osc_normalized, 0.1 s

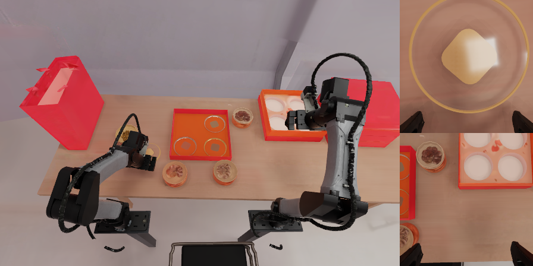R 273 -361 307, 48 -2 -88, -2 -100 2, 93. L 249 256 22, 31 -6 -95, -17 -99 1, 93. Camera -177 27 909, 56 -3 -83, -1 -100 3

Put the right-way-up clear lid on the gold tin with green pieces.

[0.000, 0.000, 0.000, 0.000, 0.000, 0.000, -1.00, 0.014, -0.004, -0.003, 0.000, 0.000, 0.000, -1.00]
